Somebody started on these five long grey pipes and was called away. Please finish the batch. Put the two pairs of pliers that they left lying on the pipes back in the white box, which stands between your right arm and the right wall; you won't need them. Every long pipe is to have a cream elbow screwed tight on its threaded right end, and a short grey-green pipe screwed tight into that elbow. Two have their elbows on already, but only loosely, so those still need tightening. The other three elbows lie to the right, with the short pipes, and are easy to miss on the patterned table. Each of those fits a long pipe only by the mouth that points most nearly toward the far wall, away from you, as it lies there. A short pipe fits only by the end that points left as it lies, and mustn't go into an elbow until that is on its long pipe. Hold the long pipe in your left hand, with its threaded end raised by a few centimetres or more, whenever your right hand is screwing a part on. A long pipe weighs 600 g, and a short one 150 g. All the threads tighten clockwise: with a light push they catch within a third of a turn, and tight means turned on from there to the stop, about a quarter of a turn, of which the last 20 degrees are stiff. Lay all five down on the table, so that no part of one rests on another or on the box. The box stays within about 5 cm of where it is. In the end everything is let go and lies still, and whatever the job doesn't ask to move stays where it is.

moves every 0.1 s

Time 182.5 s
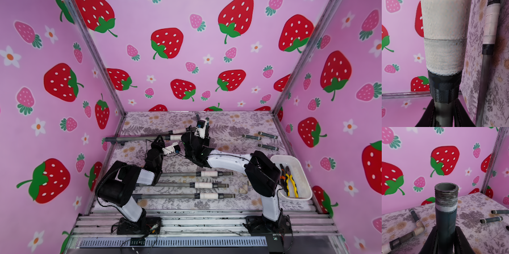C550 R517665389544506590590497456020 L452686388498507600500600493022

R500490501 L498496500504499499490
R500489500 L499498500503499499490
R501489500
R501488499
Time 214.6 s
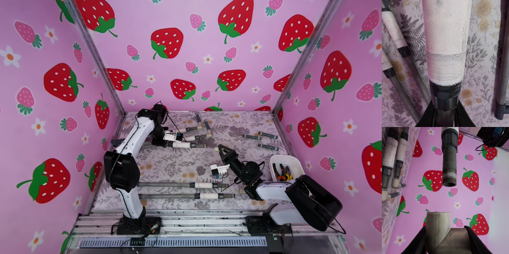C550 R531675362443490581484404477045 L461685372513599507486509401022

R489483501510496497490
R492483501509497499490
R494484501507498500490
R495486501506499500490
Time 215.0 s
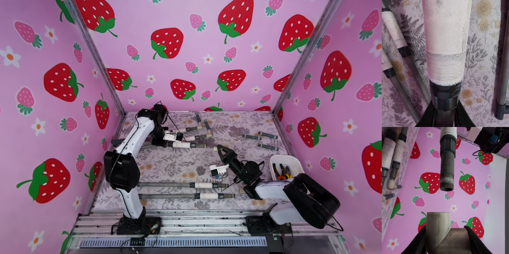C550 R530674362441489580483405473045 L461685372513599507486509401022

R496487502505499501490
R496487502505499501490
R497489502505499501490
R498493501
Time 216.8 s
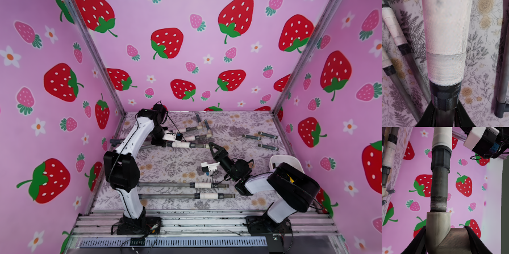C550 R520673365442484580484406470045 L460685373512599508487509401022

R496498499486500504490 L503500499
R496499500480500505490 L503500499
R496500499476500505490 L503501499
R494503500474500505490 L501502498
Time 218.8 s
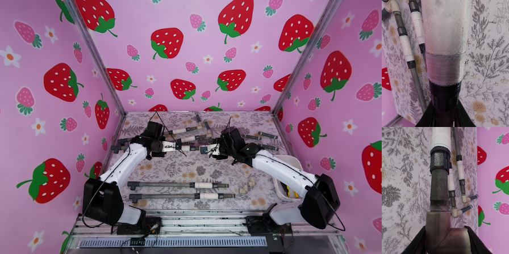C550 R520678365449566555499436577045 L460689369518586547497548412022

R498489504499503506490 L502478520537499497490
R497486507502503506490 L501474522539498497490
R497485508503503506490 L501471524541498498490
R497484509503503506490 L501469524542498498490
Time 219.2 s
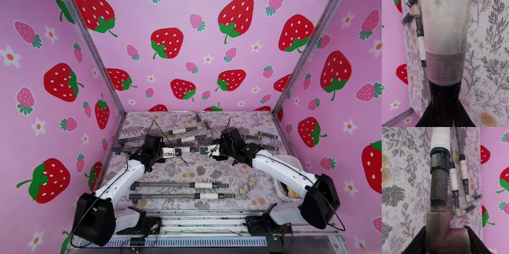C550 R520679364449567553500438579045 L461690369520574565502566425022

R497484509503503506490 L500468523542497499490
R496484508503503506490 L499467521534498500490
R496484507503503506490 L499466520526499501490
R499484506503503506490 L499464518521501502490
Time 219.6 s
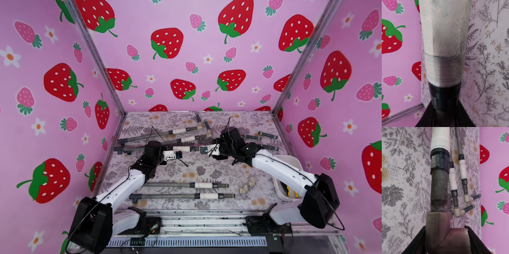C550 R520678365449567554500437578045 L461690371518558579506580440022

R503486505502502506490 L499466516519501502490
R506489503501502505490 L500470513516502502490
R509490501501502505490 L500472512515502502490
R511490500501502504490 L500474510514502501490
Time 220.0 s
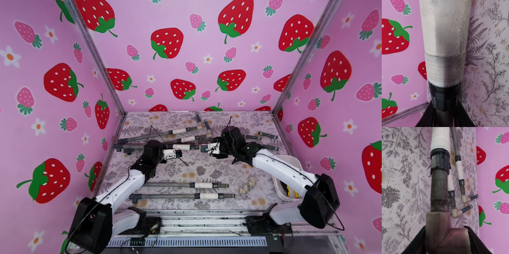C550 R520677366447565555501436577045 L461687373518553583505583445022

R511492499501502504490 L500478509512502501490
R510495498500502503490 L500483507509501501490
R510499498499502502490 L500488506507501501490
R510501497498502502490 L500491505505501501490
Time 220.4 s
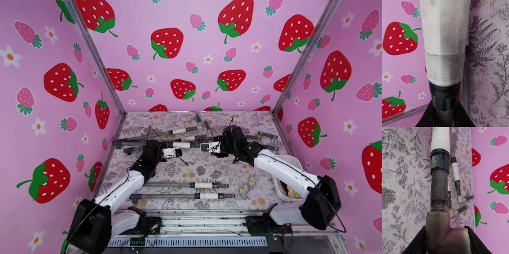C550 R520675366446562557502434575045 L461684374519548586505587450022

R510502496497502501490 L500493504504500501490
R510503495497502501490 L500495503
R509505495496502501490 L500498501
R508507494496502500490
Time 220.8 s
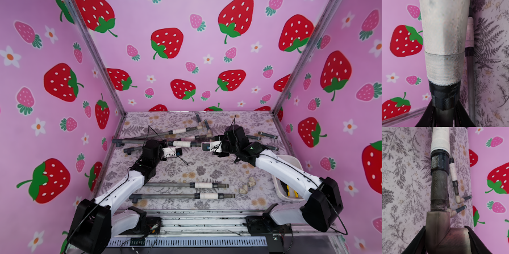C550 R521673366445561557504433574045 L462682375520544587503589454022

R506508495496502499490 L498503499
R505509496496502499490 L497504499
R504509496496501499490 L497505499
R504508497497501498490 L496504499
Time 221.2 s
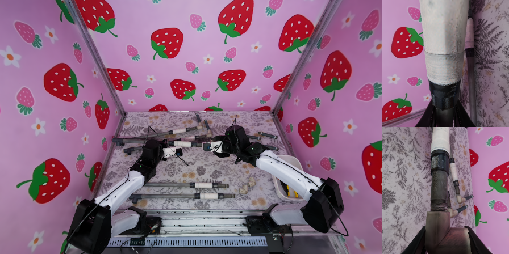C550 R522673366445561557505435576045 L462682375521544587502589455022

R503507497498501498490 L497504499
R503506498498501498490 L497503500
R503505499 L497503500
R502505499 L497503500
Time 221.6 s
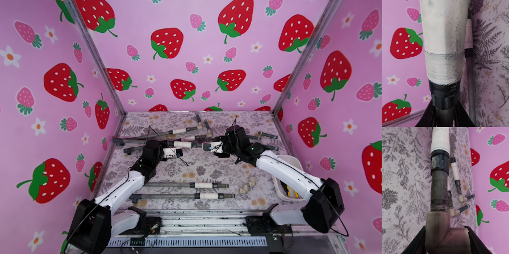C550 R522674365445562556506436576045 L463682375521545587502589454022

R502504500 L496502501
R502504500 L496501501
R501503500 L496501501
R501503500 L496501501
R501503500 L496501501
R501502500 L496500501
R501502500 L497500501
R501502500 L496500501
R501502500 L496500501
R501502500 L496500501
R501502500 L497500501
R501502500 L497500501
R501502500 L497500501
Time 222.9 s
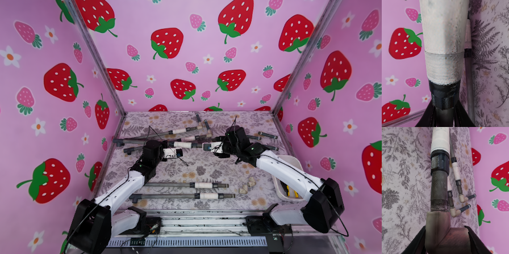C550 R522674365445562556506437577045 L463683374521545586502588453022

R501502500501499498518 L496500501
R501502500501499498518 L497500501
R501502500501499498516 L497500501
R495504497501496497500 L502494502
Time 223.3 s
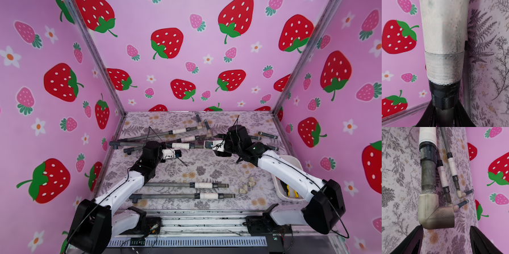C550 R525673367448562559511437576061 L459685374516549586501587450022

R492505495501494497500 L509489503503503496490
R492506495500494497500 L512485505505504494490
R501497487500494497500 L511485505505504494490
R511488479500495497500 L510485506505503495490
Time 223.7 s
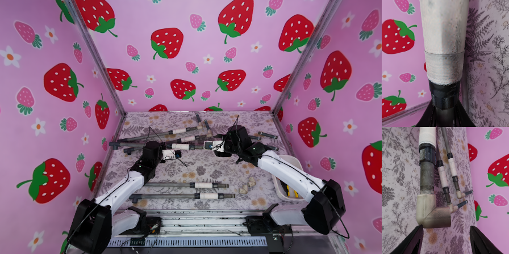C550 R525673367448562559509435576061 L459686373515550585500586449022

R517484477494502501476 L510485521510506493490
R519482477489509504476 L509486535515509492490
R512491484488509504487 L507488531513508494490
R516505493484513505500 L506485534517509494490
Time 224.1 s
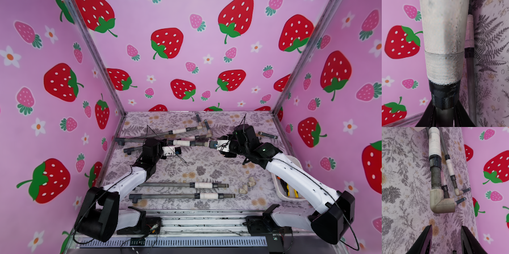C550 R528665361447561559514437577038 L461687380523544587504589454022

R521514500481516505500 L508480538520511494490
R518513501485513504500 L508481532518510495490
R517512504485515506500 L508481534519511495490
R516514505483516507500 L510472539523513494490
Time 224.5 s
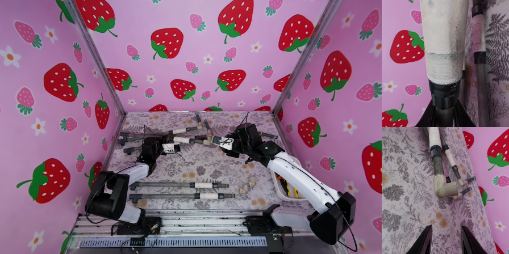C550 R534667362453566559529448581038 L462690390531534589505593462022

R519516509481519508500 L511468548527515492490
R520517511480521509500 L511466551529515492490
R518518510480521510500 L512463549530516492490
R518518509480521511500 L513461546531516492490
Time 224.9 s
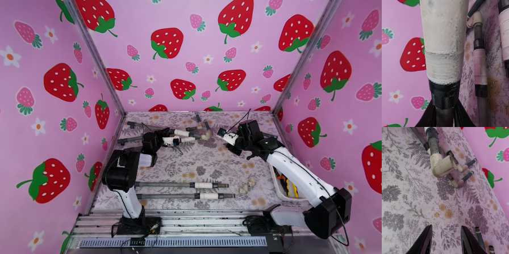C550 R541671367460571558549463579038 L463691407543517589509597478022

R511514504485515508500 L511461529526513494490
R511514504485515508500 L510464527525513493490
R512514505484517509500 L509468529524513493490
R510512504487514507500 L507473525520511494490
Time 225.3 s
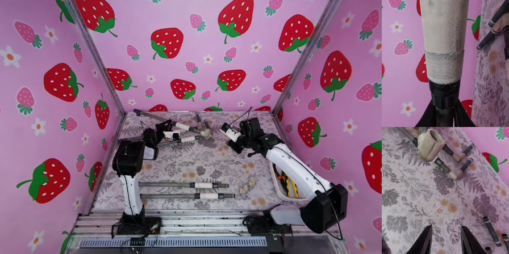C550 R545673370464574557564475573038 L466686419553496585514599496022

R512514505486516508500 L503480511513507497490
R512515506485517508500 L501481497508504498490
R516516510484521509500 L501482497507503499490
R518518511483523510500 L500485498506502499490
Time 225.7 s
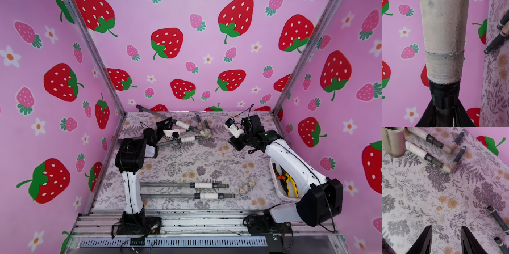C550 R549675374468577555575485564038 L467684420556491582516599501022

R518519509483523510500 L499487499504501499490
R518518509483524510500 L498489500504500499490
R518517509484524511500 L497492501
R518518509484524511500 L497493501
